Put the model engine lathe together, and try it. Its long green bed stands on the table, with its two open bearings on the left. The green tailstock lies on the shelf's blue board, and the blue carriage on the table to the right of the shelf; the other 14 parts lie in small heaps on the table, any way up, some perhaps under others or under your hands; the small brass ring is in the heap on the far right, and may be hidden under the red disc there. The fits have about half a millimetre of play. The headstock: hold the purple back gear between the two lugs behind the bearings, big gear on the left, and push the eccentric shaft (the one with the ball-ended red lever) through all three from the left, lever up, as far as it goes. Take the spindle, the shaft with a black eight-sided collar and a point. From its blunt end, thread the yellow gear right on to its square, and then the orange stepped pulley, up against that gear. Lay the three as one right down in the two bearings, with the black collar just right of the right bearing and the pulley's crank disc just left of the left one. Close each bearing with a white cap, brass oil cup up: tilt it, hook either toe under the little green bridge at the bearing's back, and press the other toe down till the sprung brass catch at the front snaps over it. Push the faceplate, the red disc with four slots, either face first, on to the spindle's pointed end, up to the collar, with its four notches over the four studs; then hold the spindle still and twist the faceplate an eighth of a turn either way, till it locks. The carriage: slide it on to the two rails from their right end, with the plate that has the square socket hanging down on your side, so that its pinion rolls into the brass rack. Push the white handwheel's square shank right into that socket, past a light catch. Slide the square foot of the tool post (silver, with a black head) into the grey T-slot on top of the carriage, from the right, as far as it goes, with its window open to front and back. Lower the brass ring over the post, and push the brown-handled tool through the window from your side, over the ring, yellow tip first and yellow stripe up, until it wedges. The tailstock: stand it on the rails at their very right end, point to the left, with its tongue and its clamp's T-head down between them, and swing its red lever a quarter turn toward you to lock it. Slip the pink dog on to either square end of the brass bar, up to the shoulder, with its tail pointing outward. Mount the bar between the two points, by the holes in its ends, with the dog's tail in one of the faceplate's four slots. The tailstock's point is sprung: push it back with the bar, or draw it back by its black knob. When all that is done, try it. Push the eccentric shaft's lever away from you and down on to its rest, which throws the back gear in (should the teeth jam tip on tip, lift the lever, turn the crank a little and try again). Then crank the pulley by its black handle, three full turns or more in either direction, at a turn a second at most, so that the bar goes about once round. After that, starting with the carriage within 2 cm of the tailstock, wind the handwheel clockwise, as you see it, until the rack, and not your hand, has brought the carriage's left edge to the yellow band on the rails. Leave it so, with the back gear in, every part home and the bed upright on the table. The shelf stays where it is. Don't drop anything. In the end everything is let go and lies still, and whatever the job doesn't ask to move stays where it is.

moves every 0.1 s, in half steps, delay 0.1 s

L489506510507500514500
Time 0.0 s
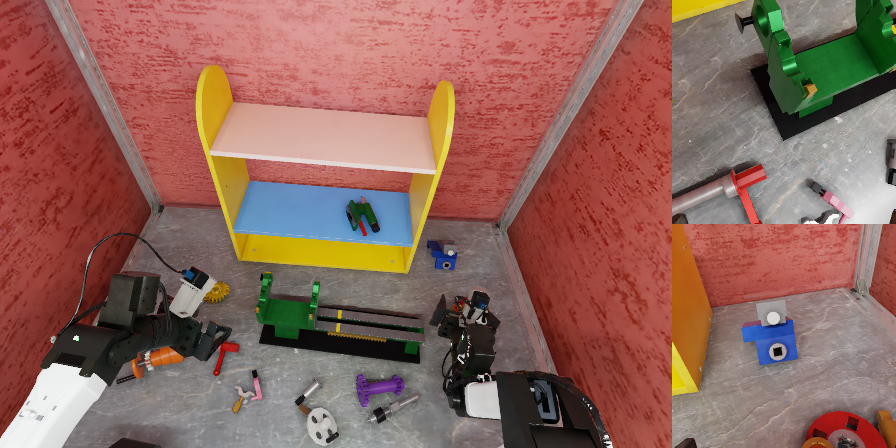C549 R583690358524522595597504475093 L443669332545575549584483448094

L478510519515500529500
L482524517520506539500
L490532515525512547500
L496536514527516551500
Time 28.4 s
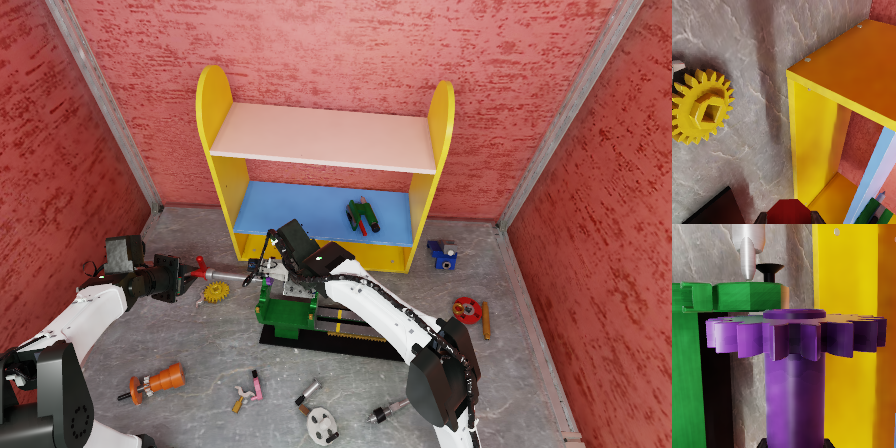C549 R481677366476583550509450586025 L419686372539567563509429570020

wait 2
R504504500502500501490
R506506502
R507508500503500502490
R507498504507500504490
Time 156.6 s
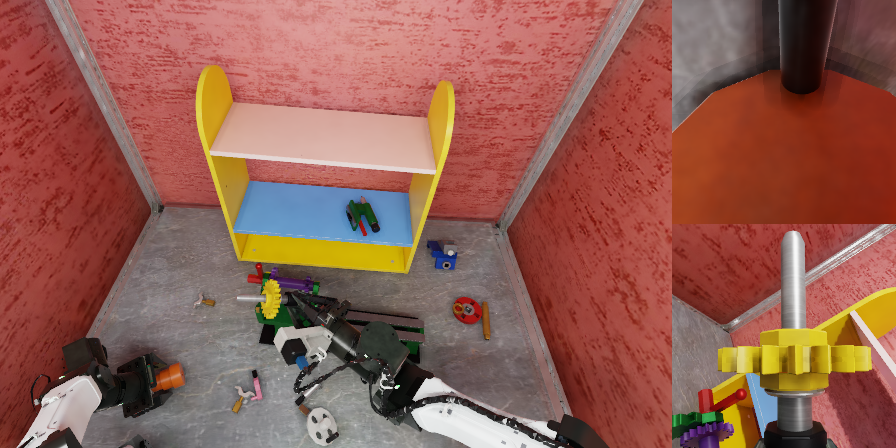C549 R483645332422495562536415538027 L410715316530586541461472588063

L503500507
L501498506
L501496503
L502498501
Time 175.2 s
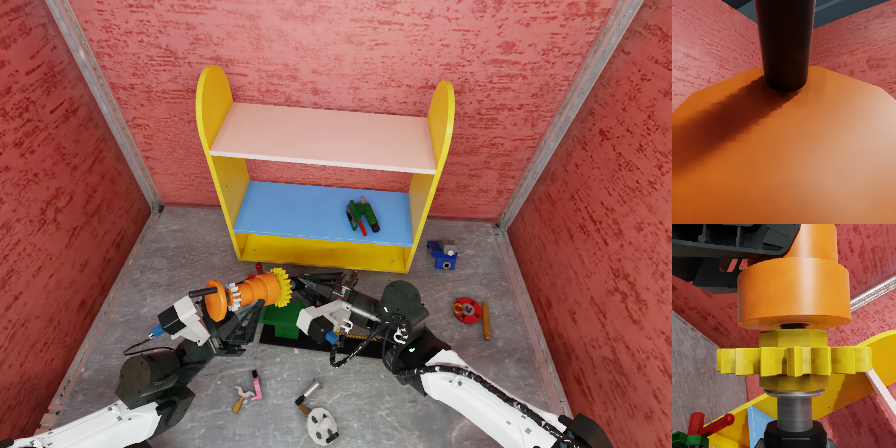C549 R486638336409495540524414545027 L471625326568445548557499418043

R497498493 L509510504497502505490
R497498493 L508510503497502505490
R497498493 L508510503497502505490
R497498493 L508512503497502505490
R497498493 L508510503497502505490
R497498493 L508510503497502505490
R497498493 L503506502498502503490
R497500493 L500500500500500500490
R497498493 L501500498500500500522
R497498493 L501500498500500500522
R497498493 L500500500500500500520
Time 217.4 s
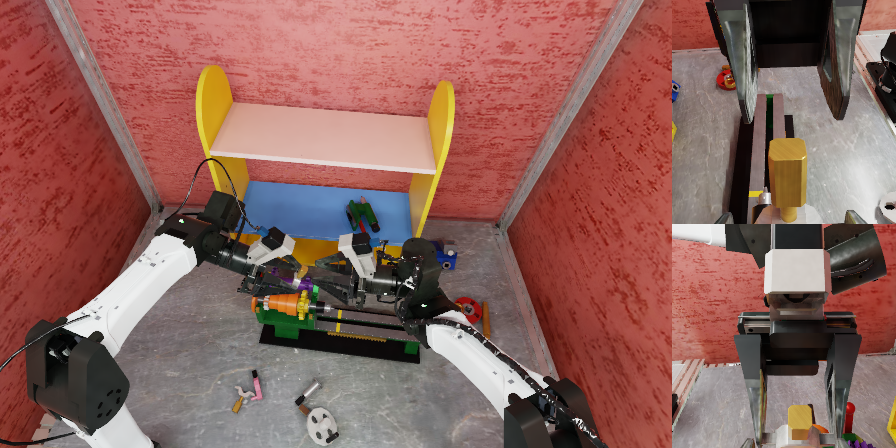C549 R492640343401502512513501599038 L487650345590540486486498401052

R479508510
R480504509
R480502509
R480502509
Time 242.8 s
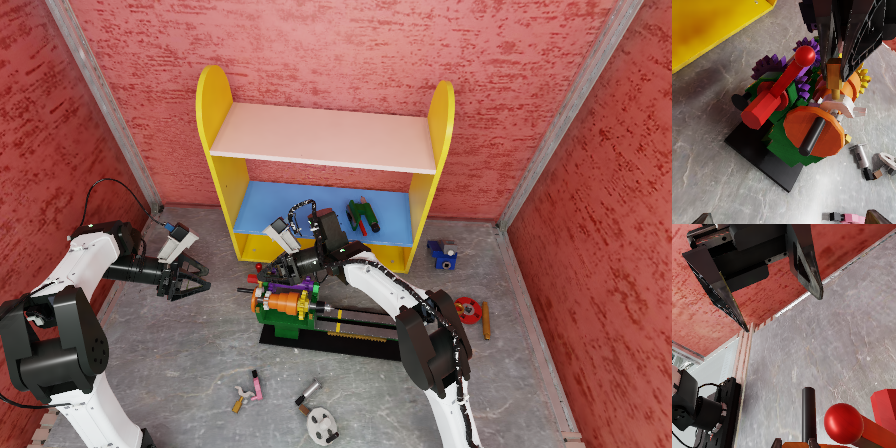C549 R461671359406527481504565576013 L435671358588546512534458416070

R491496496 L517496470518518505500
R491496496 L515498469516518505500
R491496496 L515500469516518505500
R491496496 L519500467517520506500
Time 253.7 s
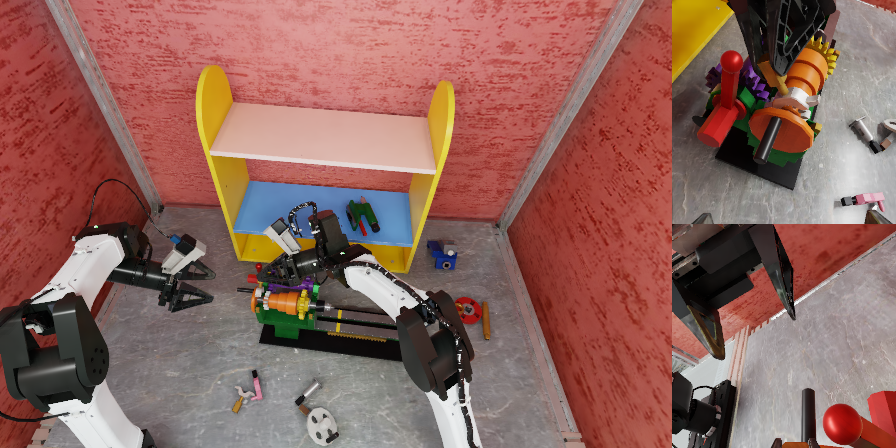C549 R461671359405527483504563577013 L439670352588548506520475405070

R491526480503500495490
R490526479503500495490
R490526479503500495490
R490524479502500494490
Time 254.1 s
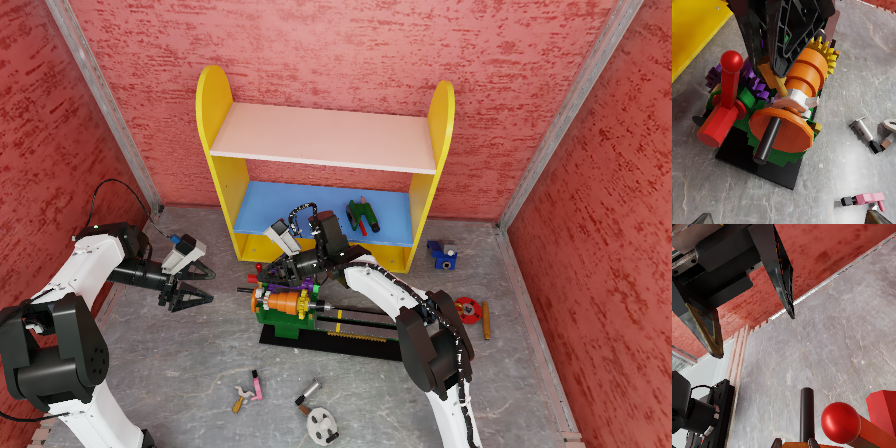C549 R461671359405527483504563578013 L439670352588548506520475405070

R491522480502500494490
R490522479502500494490
R490522479502500494490
R490522479502500494490
R490522479502500494490
R490522479502500494490
R490522479502500494490
R490522479502500494490
R491522480502500494490
R490516479502500494490
R490510479500500493490
R490504479499500494490
R491500477499500494490
R489494476499500494490
R489488476499500494490
R489488476499500494490
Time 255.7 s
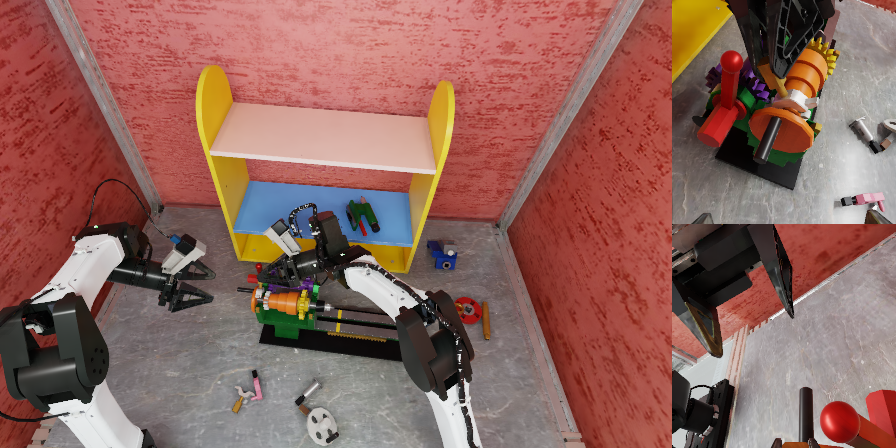C549 R461671359405527483504563578013 L439670352588548506520475405070

R489488476499500494490
R489488476
R489490476
R489490476
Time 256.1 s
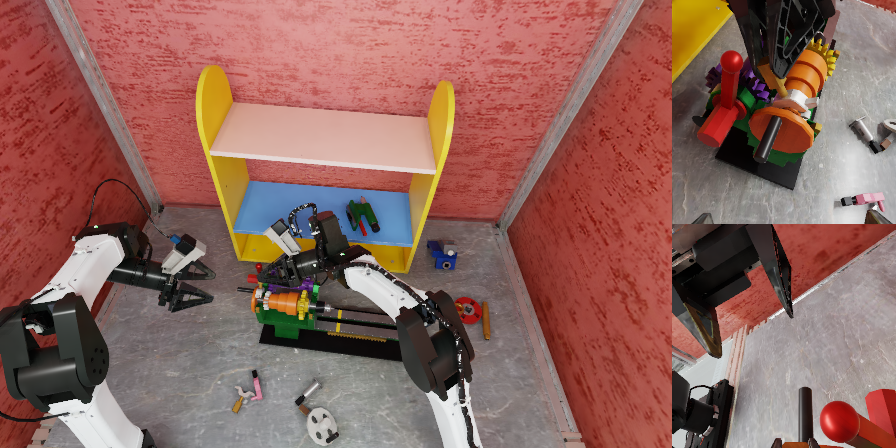C549 R461671359405528483505563577013 L439670352588548506520475405070

R489488476
R489488476
R489488476
R489488476
R489488476
R489488476
R489488476
R489488476
R487488475
R485488471
R487488472
R487488472
R487488472
R487488472
R487488472
R487488472
R487488472
R487488472
R487488472
R487488472
R487488472
R487488472
R487488472
R487488472
R487488472
R486488470
R486486467499498494490
R486486467
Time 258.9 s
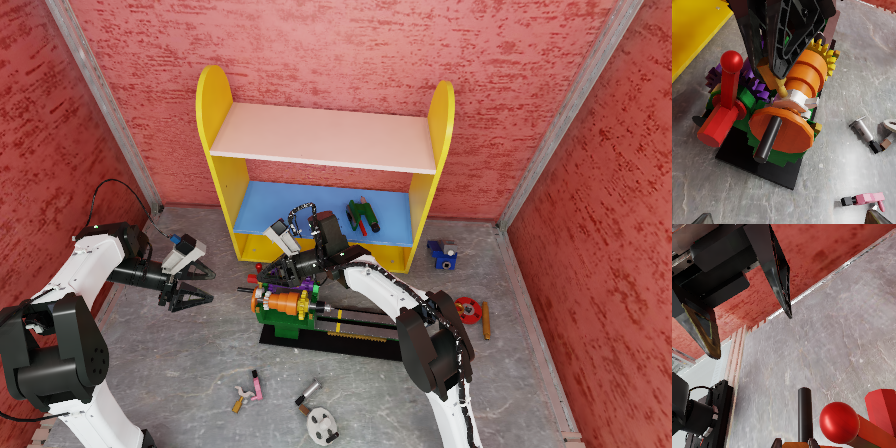C549 R461671359405528484506563577013 L439670352588548506520475405070

R487486468
R487486468
R487486468
R487486468
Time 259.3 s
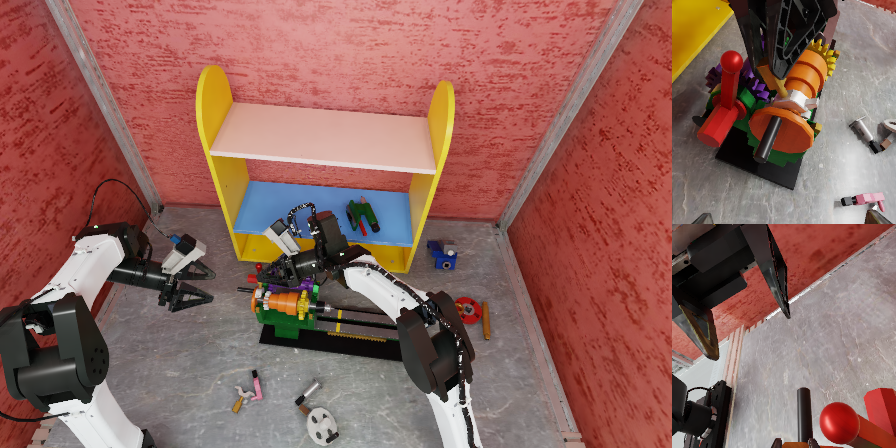C549 R460671359406529485507563577013 L439670352588548506520475405070

R487486468
R487486468
R487486468
R487486468
R487486468
R487486468
R487486468
R487486468
R487486468
R487486468
R487486468
R487486468
R489490476
R495496492500500500490
R500500500
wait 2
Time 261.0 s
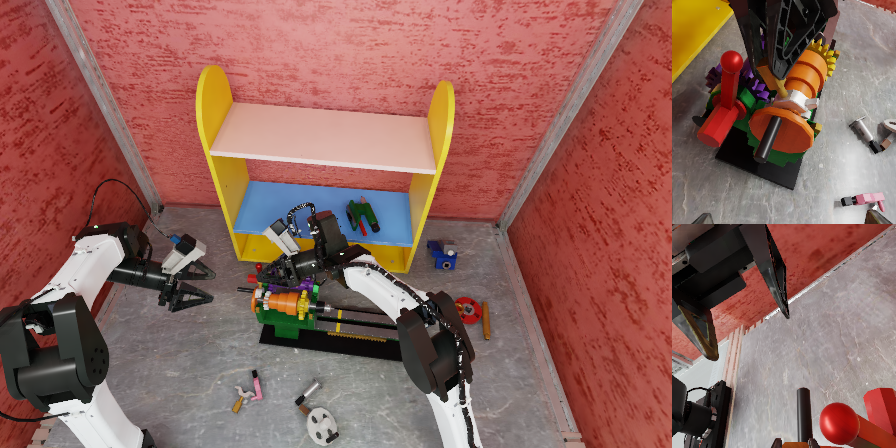C549 R460671359406530485508564577013 L439670352588548506520475405070

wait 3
R499498494
R497496491500498500490
R496494488497496501490
R496492483
R495492482
R496492483
R496492483
R496492483
R496492483
R495492485
R495492485
R495492485
R495492485
R497492486
R497492486
R495492485
R497492486
R497492486
R497492486
R497492486
R497492486
R496492483
R497490479
R497490479
R497490479
R496490481
R497492482
R497490482
R497492482
R497490482
R497490482
R497490482
R497490482
R497490482
R497490482
R497492482
R497490482
R497490482
R497490482
R497490482
R501496484
R503498488
R506502487
R508506488497494501490
R506508487
R504508486497494501490
R501510487497494501490
R501512487497494501490
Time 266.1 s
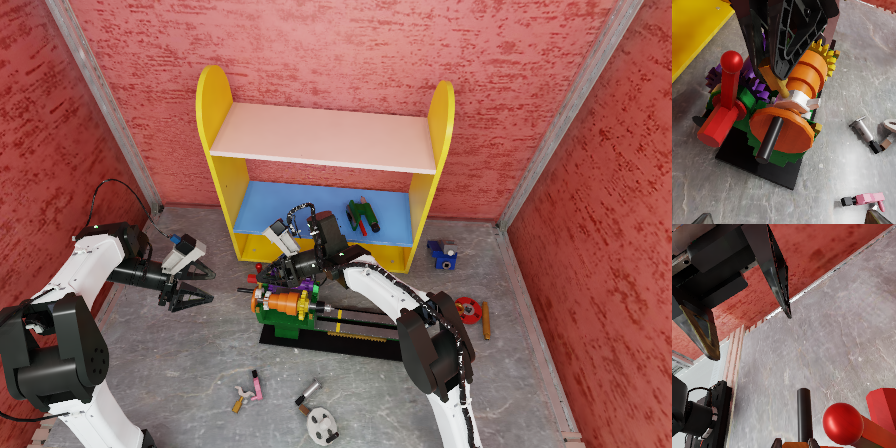C549 R460671359406529485507563577013 L439670352588548506520475405070

R499512487497494501490
R497514486497494501490
R497516486497494501490
R494518487497494501490
R497518486497494501490
R499520487
R500522488500494500490
R500522488
R500522488
R500524488
R500524488
R500524488
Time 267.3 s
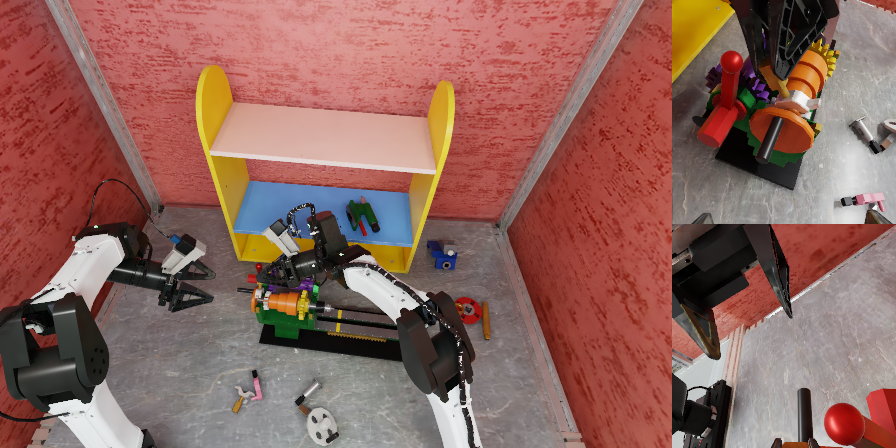C549 R460671359406529485507563577013 L439670352588548506520475405070

R500524488
R500524488
R500524488
R500524488
R500524488
R500524488
R500524488
R502524489
R500522488
R502518489
R503512492
R502506489496498500490
R502500489
R500496488494498498490
R501490487494498498490
R500490488496498500490
R501490487
R500490488
R501490487
R500490488
R501490487
R500490488
R502490489
R503494492
R504494498
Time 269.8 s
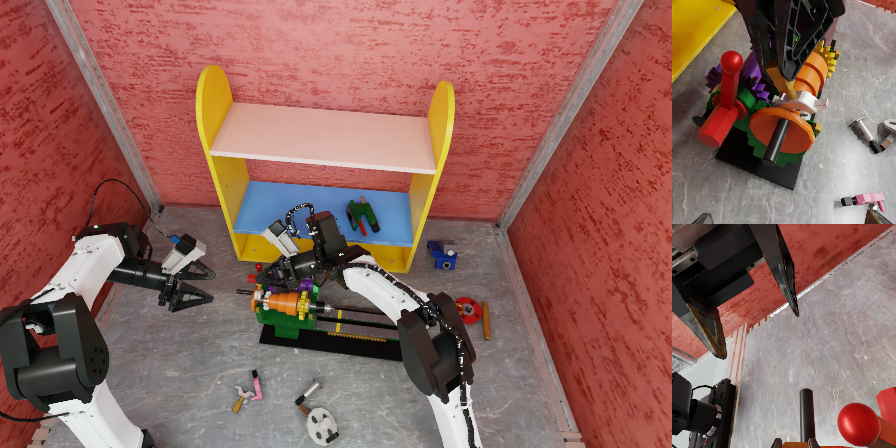C549 R460671357406530483507564576013 L439670352588548506520475405070

R504496500
R503496502
R503496502
R503496502
R503496502
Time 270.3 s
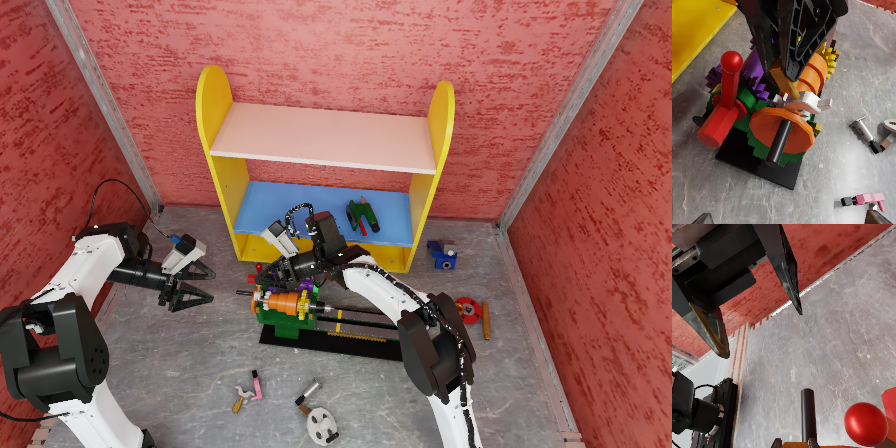C549 R460671357406530483506564576013 L439670352588548506520475405070

R503496502
R502498504
R504498505
R504500505
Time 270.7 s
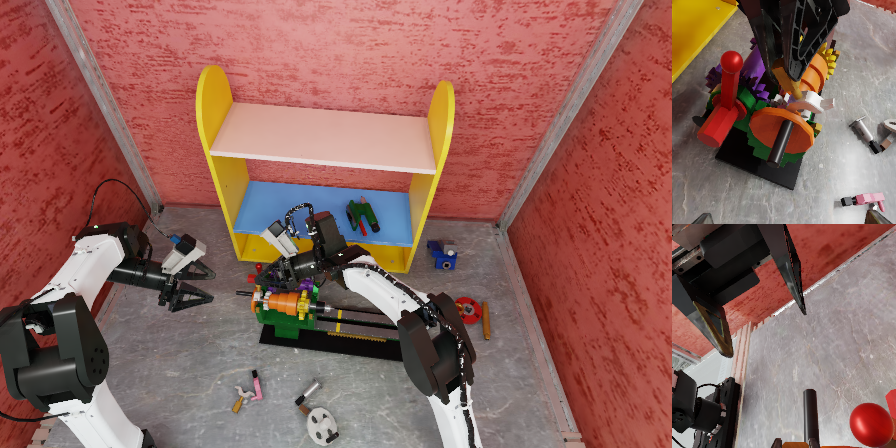C549 R460670356406529482505565576013 L439670352588548506520475405070

R502500504
R503500507
R503502507
R503502507
R501502503
R500500500
hold
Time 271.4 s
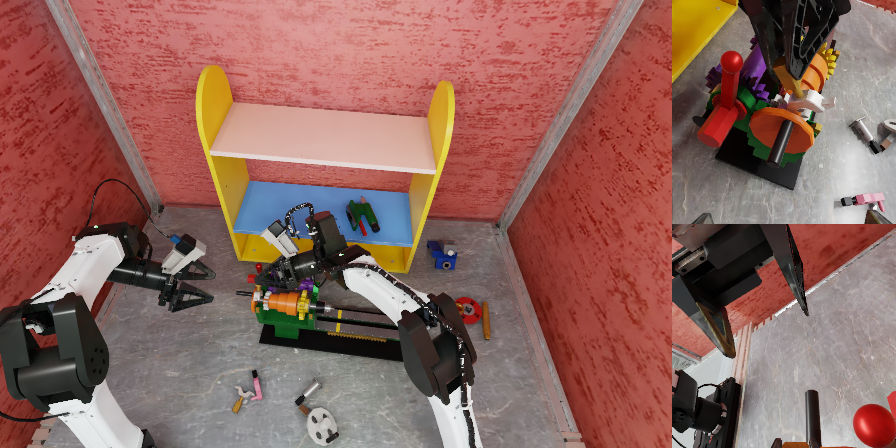C549 R460670356406529482505564577013 L439670352588548506520475405070

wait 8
R499504502
R499504502
R499504502
hold
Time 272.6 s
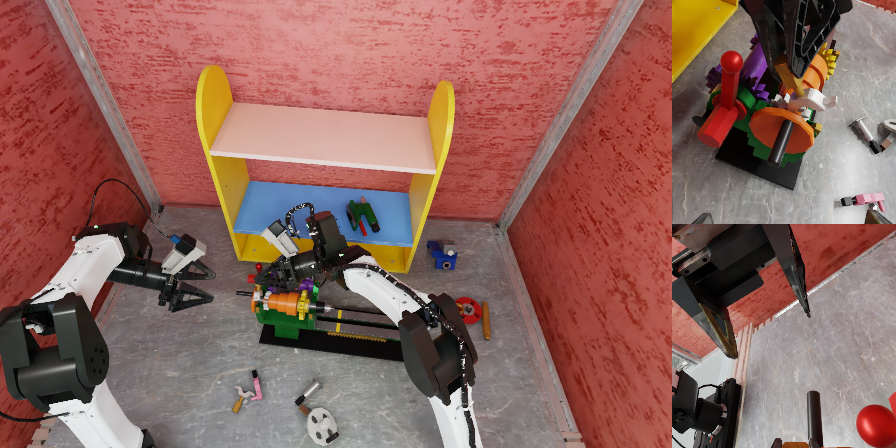C549 R460669356406529483505564577013 L439670352588548506520475405070

R499504502
hold
R503506507
R504506512
R503506514
R503506514
R503506514
R503506514
R503506514
R503506514
R504508512
R504510512
R502514511
